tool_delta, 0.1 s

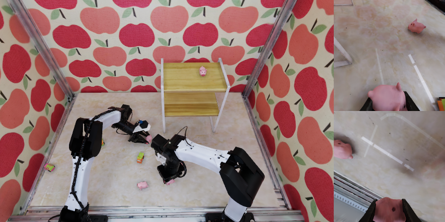R 7 817 271, -13 97 -21, 85 22 48, 35. L -103 855 497, 81 53 -25, -24 -8 -97, 39. Camera 890, 0 78 63, 100 0 0

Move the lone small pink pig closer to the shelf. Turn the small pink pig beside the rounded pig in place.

R490508497489487516496 L511490505502512507496
